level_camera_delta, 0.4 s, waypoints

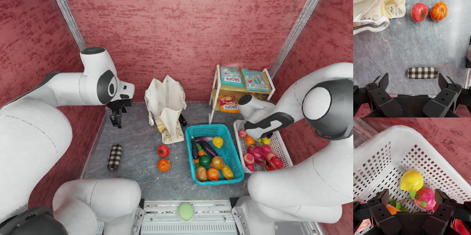R 524 763 508, 59 81 -6, 49 -41 -77, 77. L -243 552 445, 1 100 1, 3 1 -100, 85. Camera 870, 1 77 64, 100 -1 0

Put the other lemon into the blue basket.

R545566494500501500491
